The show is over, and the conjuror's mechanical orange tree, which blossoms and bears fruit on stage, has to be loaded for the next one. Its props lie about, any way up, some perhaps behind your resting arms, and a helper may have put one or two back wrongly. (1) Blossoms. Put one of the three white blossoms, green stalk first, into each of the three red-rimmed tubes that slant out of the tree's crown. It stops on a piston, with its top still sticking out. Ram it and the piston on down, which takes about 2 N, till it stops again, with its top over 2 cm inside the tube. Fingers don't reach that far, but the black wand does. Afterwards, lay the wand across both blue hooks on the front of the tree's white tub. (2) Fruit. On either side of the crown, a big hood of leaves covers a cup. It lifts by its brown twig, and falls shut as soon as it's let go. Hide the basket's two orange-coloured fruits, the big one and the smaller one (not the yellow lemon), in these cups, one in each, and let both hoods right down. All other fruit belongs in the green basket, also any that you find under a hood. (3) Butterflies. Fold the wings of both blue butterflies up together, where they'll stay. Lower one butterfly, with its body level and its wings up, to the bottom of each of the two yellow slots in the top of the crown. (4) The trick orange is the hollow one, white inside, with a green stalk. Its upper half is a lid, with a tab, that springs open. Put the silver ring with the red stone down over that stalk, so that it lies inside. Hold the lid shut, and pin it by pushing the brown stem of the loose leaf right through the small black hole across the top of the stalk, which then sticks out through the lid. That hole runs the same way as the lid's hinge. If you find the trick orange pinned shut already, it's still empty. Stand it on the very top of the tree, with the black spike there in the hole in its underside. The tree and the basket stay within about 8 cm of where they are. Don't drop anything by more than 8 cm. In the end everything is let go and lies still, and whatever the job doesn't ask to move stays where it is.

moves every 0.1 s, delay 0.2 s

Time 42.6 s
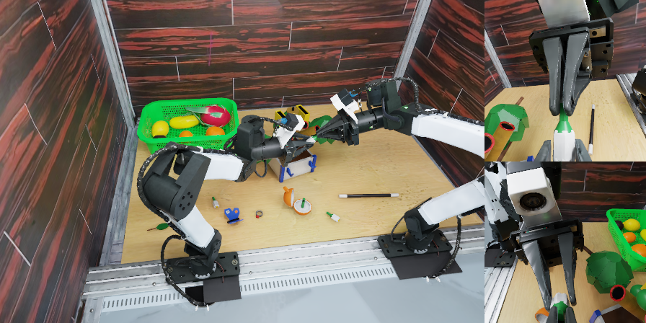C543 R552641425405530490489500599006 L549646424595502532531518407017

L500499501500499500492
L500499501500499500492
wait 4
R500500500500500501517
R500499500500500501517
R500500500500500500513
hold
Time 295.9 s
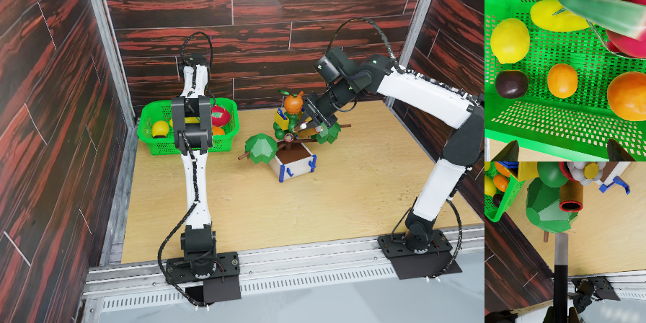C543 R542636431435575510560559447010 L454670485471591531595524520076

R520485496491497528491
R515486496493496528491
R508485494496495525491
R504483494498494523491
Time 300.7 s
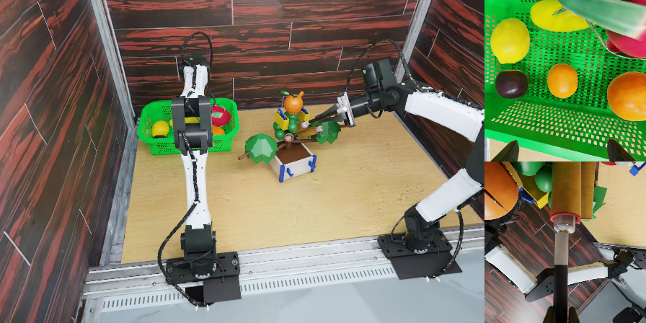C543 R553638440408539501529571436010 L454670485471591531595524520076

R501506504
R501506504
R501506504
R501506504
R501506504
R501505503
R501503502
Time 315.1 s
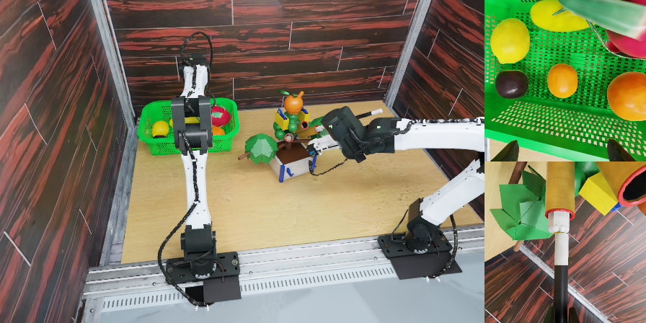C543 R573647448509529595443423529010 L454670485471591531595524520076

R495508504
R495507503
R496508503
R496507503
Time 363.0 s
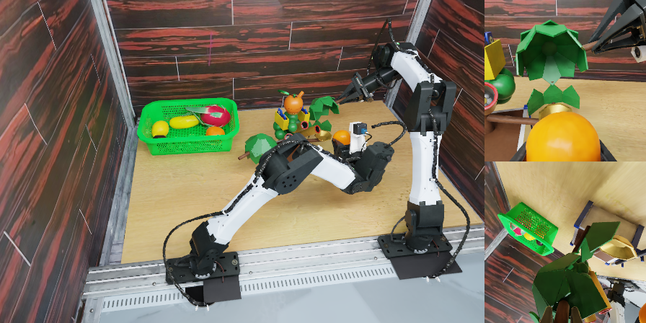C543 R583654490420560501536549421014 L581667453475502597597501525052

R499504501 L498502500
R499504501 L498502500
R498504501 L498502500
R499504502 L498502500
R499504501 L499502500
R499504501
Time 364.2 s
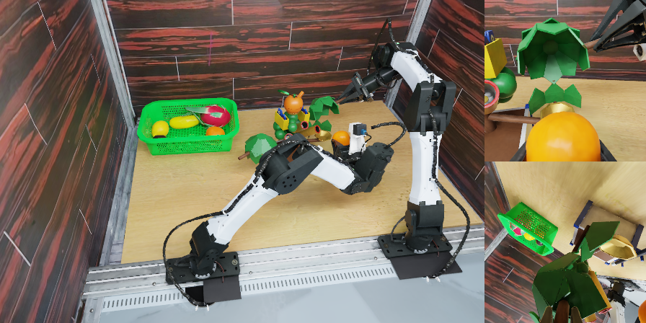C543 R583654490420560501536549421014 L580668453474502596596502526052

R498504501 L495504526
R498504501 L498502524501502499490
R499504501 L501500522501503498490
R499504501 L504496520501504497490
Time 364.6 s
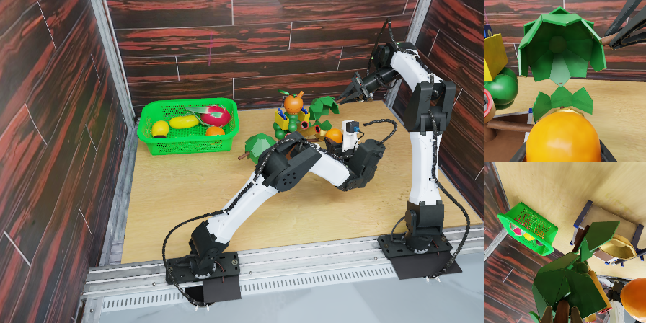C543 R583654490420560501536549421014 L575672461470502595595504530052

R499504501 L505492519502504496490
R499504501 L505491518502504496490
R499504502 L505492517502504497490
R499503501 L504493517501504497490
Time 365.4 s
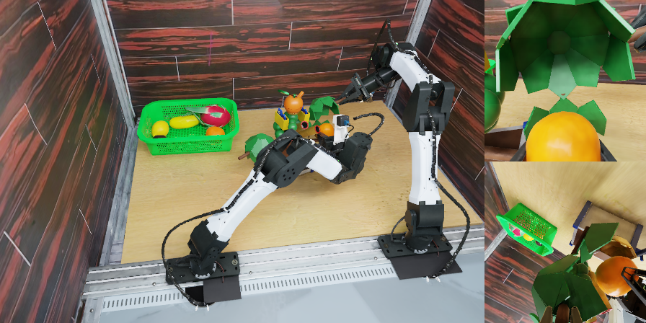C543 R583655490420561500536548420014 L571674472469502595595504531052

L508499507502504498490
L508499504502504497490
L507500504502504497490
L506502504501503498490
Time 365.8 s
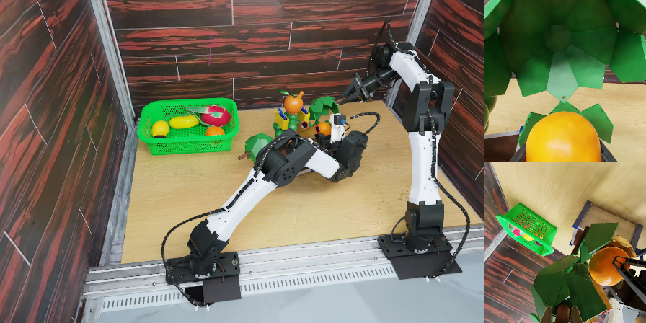C543 R583655490420561500536548420014 L571675474470502595595503530052

L505504504501503498490
L504505504
L504504503
L504503502
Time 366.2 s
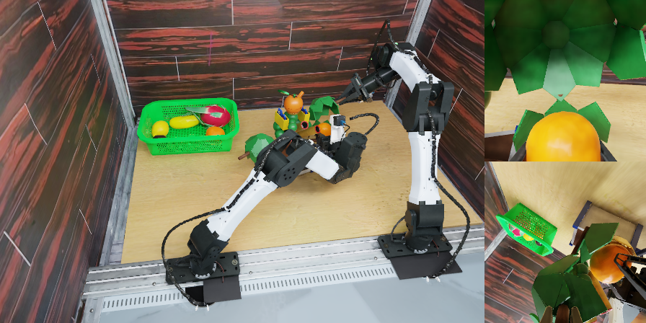C543 R583655490420561500536547420014 L571676475471502596596501529052

L503503502
L503503502
L503503502
L503503502
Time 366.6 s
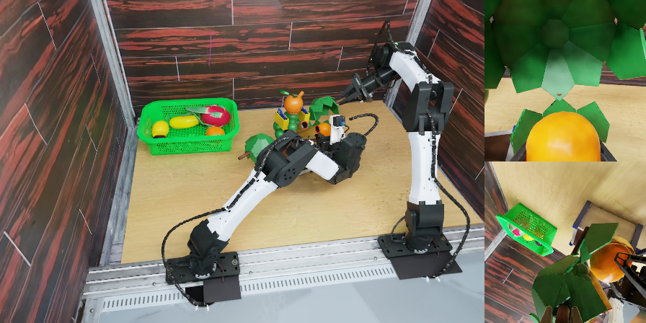C543 R583655490420561500536547420014 L571676475472501596596500528052

L503502501
L503502501
L503502501
L503502501
L503502501
L503502501
L502502501
L502501501
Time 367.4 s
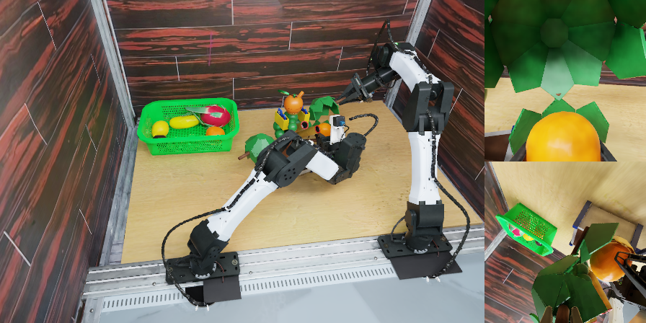C543 R583655490420561500536547420014 L572677475472501596596500528052

L502501500
L501501500
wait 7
L501502500499500501514
L501502500499500501514
L501501500500500501510
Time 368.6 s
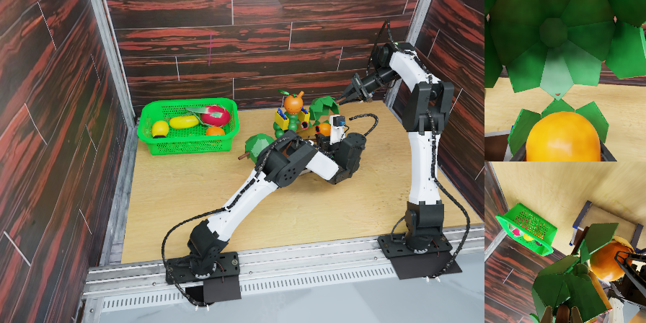C543 R583655490420561500536547420014 L572677475472501596596500528055

L501496500
L500491500502500498500
L500488500502500496500
L503487489502500496500
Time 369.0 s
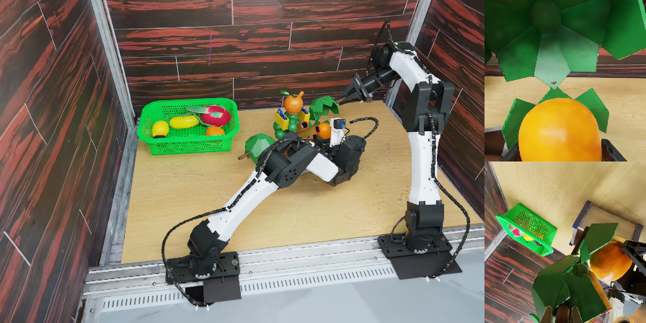C543 R583655490420561500536547420014 L572680475473503596596505527065

L505485477502499496500
L507483466502499496500
L510476457503498495500
L511467453504498493500
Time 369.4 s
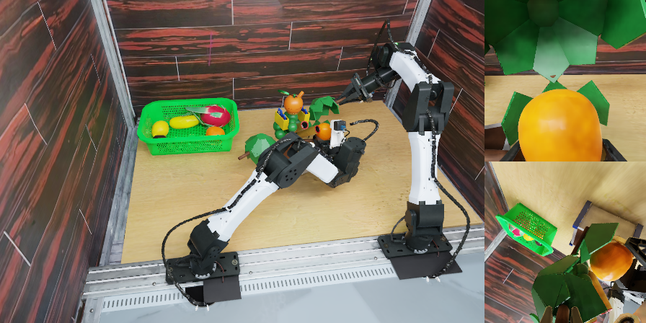C543 R583655490420561500536547420014 L573683472474504596596508526065

L509456454505497490500
L505452461505495489500
L488455465504495483475
L473462466503496480475
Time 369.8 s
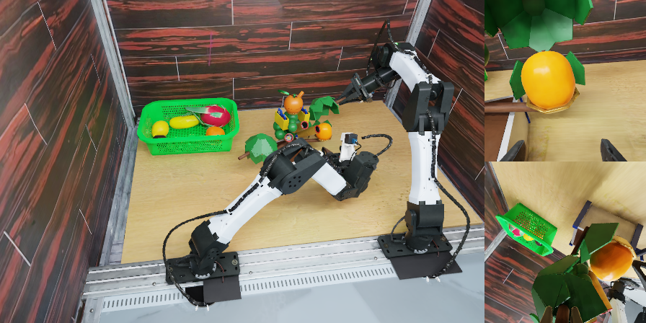C543 R583655490420561500536547420014 L579682458477504597597510522065

L467468470502496479486
L463470474502496476500
L460474477502497473500
L461478478502498475500
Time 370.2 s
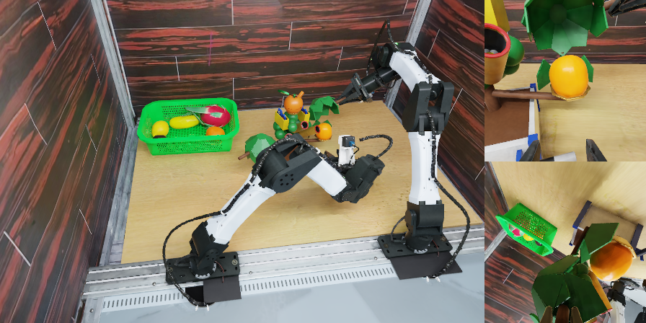C543 R583655490420561500536547420014 L572678449477509597597498523041

R502503495506500502500 L463479478501499473500
R504505489511500505500 L465479479501500471500
R505502488513500505500 L469480481501501474500
R508490493523501507500 L468480482501501473500
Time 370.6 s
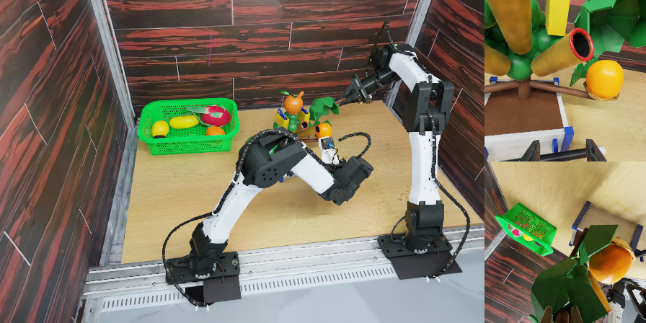C543 R583660488420559498536546419014 L559677443478515596595481524041

R509486497530500508500 L467482482500501471500
R509487498526500507500 L473483486501501475500
R509490498526500508500 L472482487500501473500
R508494497528500509500 L470484487500501471500
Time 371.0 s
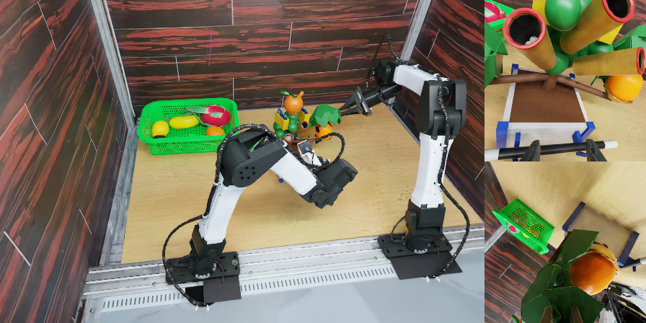C543 R584663482416555506532558425014 L548676437484522596590464523041

R509500495530500510500 L463484487500501468500
R510502497531500510500 L462481489500501465500
R509503498529500509500 L465481491500501464500
R509504498527500509500 L467483491500502464500
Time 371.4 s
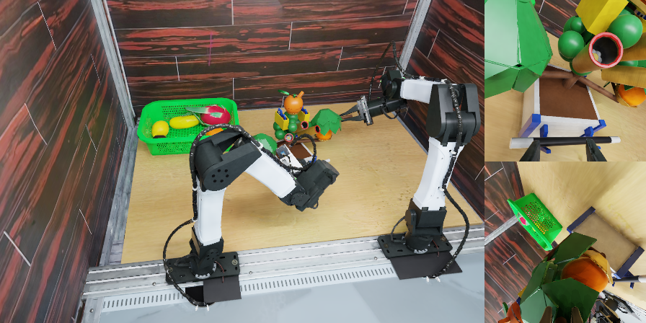C543 R585667480411543517526576441014 L536676432491528596581447523041

R508505498523501508500 L468484491500502464500
R508506498521501507500 L468485490499503464500
R508507499519502506500 L470484491499503464500
R508510498517502506500 L471485492499503465500
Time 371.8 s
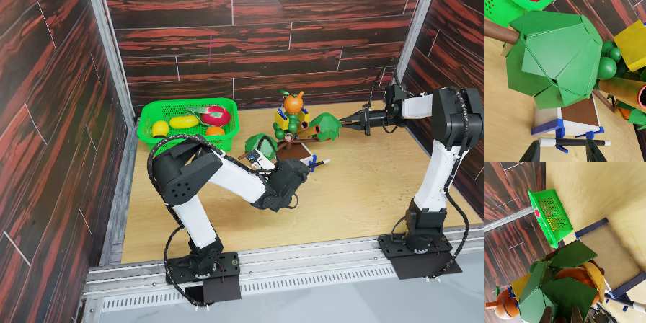C543 R585671479407529524518590461015 L523675429501533594564427525041

R508507498511502505500 L474488494499504467500
R508505498506502503500 L475492495498505468500
R506501500504501501500 L479494498497505469500
R505501501503502500500 L482493499497506469500
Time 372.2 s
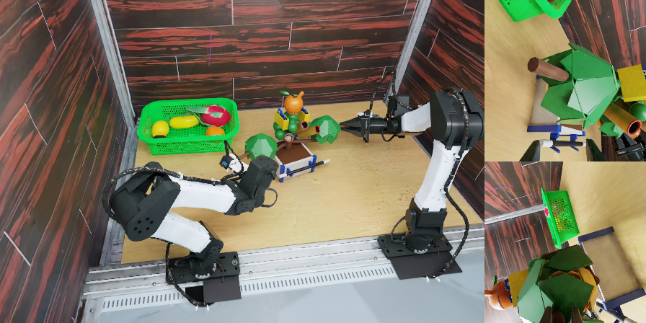C543 R586673478406521528512595472014 L511673428511533594538411526041

R506502501503502500523 L486493501497508470500
R506502501503502500523 L488493501498509469500
R515499498502502499512 L492492501499509471500
R523497496502503499500 L497490500500510473500
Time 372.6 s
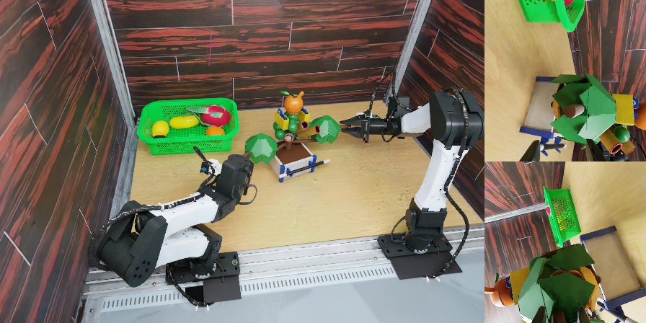C543 R586673478406520527512595472036 L500673429519533593513406531041

R527496494502503498500 L501485499502510476500
R521493495504502498500 L506482499505509481500
R516489495505501498500 L510479498507507487500
R514485496507500498500 L511478499508506491500
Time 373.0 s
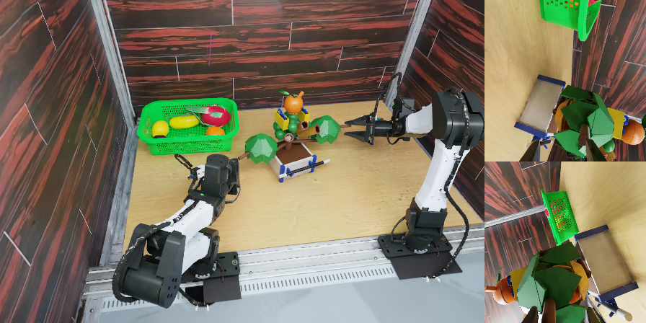C543 R591675477406521529511594467036 L495676430528535590495407537041

R516485497507500498500 L507476501510503493500
R515485497507501498500 L505477502509502494500
R514486497506501498500 L504476502510501495500
R513486496506501498500 L503476502510500495500
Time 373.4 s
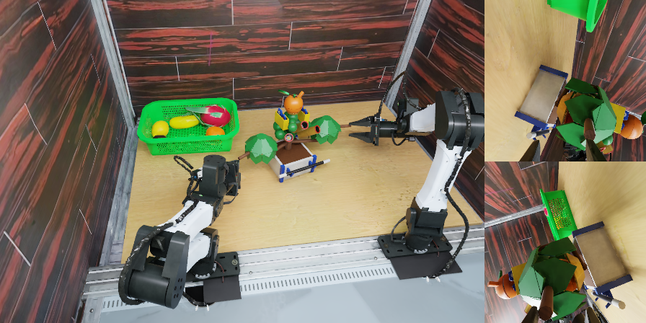C543 R595674476406521528511594467036 L497676429534534588493408539041

R514486497506500498500 L502476503510500495500
R512486497507500498500 L502477503510500496500
R509487498507500498500 L502477503510500496500
R506490498506501498500 L502476503510500496500
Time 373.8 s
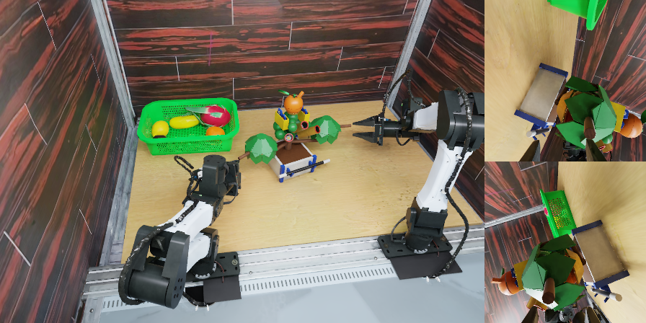C543 R597673475406521528511594467036 L497676429534534587493408539041

R505490499506501498500 L502476503510500496500
R505489500507501498500 L502476503510500496500
R505489500507501498500 L502476503510500496500
R505489500507501498500 L502476503510500496500
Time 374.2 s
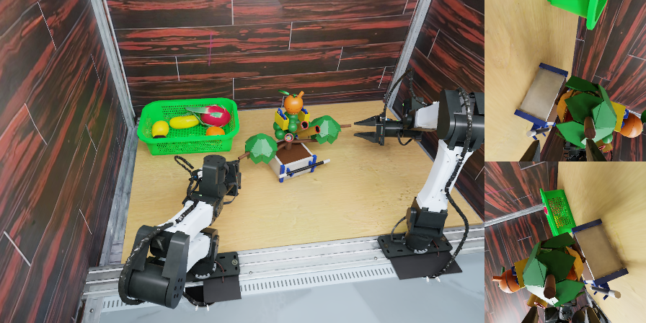C543 R597673474406521527512594466036 L497676429534534587493408539040

R505489500507501498500 L502479503509499496500
R505489500506501498500 L501484502507499497500
R505489500506501498500 L500490502504499498500
R505489500506501498500 L499495501
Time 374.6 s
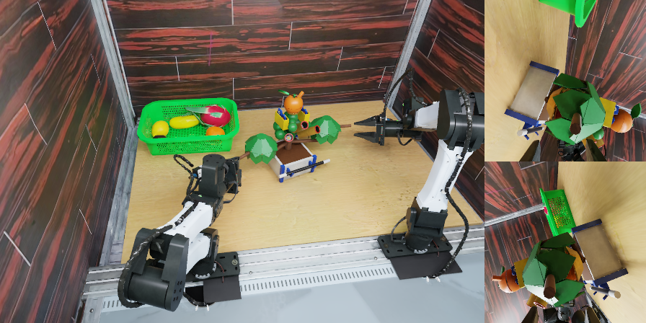C543 R597673474406521527512594467036 L498672429535528589490406533040

R506488501507501498500 L499496501
R506488501507501498500 L499496501
R506488502507501498500 L500497501
R506488502507501498500 L500497501
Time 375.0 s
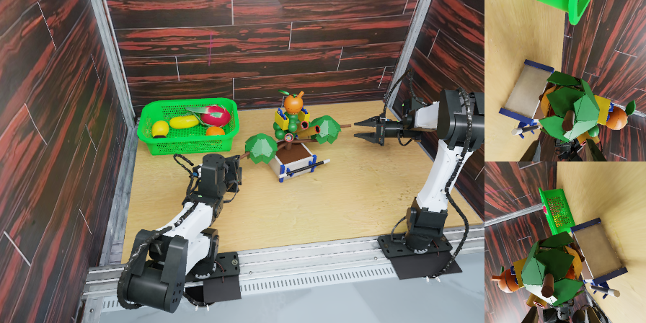C543 R597673474406522527512593466036 L498671429535527590490406532040

R506488502508501498500 L499496501
R506488502507502498500 L499496501
R506488502507502498500 L499497500
R506489502507502498500 L499497501
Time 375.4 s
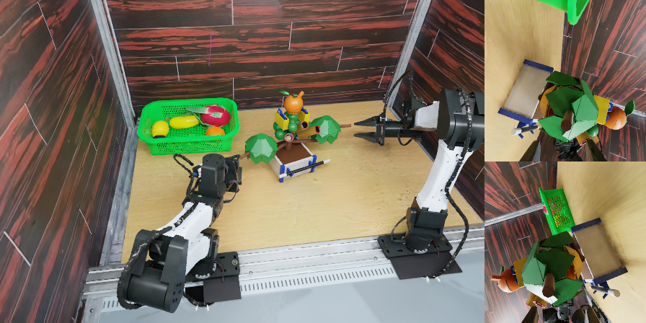C543 R597673474406522527512593467036 L498671429535527590490406532040

R506489502507502498500 L499497501
R506490502507502498500 L499498501
R506490501506502499500 L499497501
R506490501506502499500 L499497501
R506490501506502499500 L499497501
R505490500506501499500 L499497500
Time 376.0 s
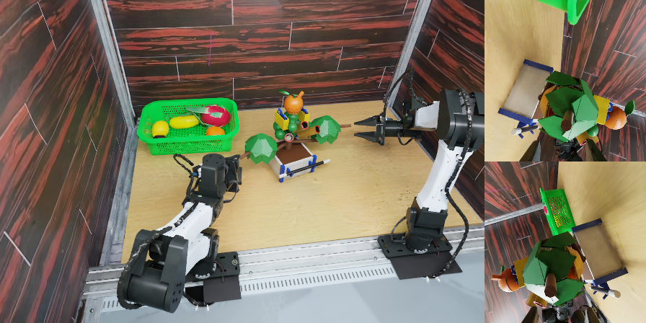C543 R597673474406522527512594467036 L498671429535527590490406532040

R505491500506501499500 L499497500
R505491500505501499500 L499497501
R505491500505502498500
R506491500505502498500
R506491500505502498500 L499497500
R505491500505502498500 L499497500
R506491500505502498500 L499498501
R506491500505502498500
R505491500505502498500
R505491500505502498500 L500497500
R506491500505502498500 L500497500
R499492487511503495540 L504500511
R492493474517505491540 L509503522501500500500
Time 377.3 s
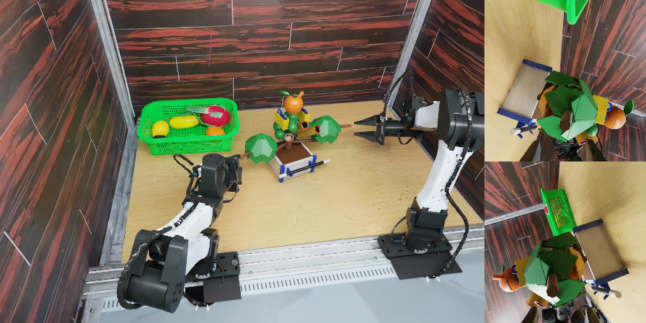C543 R597672474406521527512594468036 L498671429535526590489406532040

R492493475517505491537 L509503523
R489492478520507489517 L508494524505499499500
R489493481523508487508 L508490522506499498500
R492498483519508489500 L506489519505499499500
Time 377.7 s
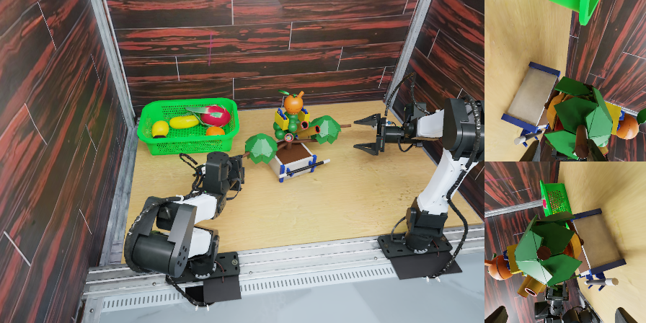C543 R594671465407522531516596478092 L500675435536529589490407535041

R490495485521509488500 L504487514505499499500
R488495486524511487500 L501488507504499499500
R490497488519510489500 L501489505504499499500
R488494491521511489500 L500491505503499499500
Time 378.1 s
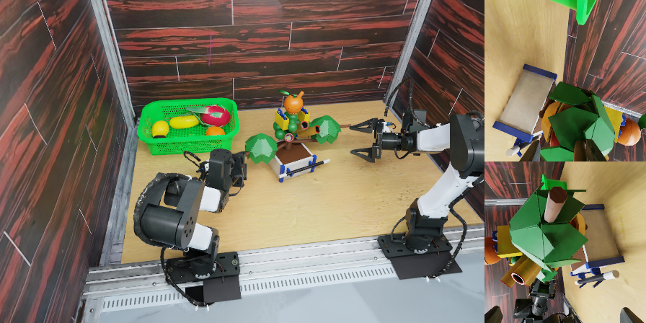C543 R587672454410526536525597492092 L502675438536528589490406533041

R485493494523513488500 L500492505
R489496495519511490500 L500494504
R488493497521513490500 L500494504
R486492501523516490500 L500494504
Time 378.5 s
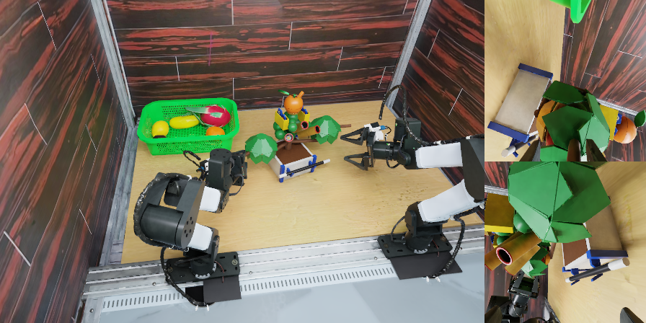C543 R578673445413529540534594507092 L502674439536526589489406532041

R488494500520513492500 L500495504
R489491502523515492500 L500494504
R489489505526518491500 L500495504
R490488503523515493500 L500495504
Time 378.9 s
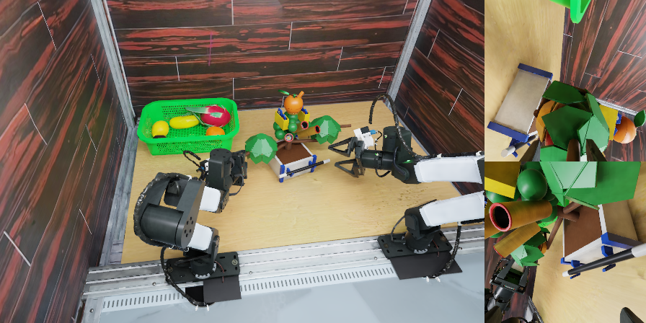C543 R571674441417531547543589517092 L502674439536526589489406532041

R490485504525517494500 L500495504
R490482507527519494500 L500495504
R491483505524516495500 L500495504
R490482508524517495500 L500495504
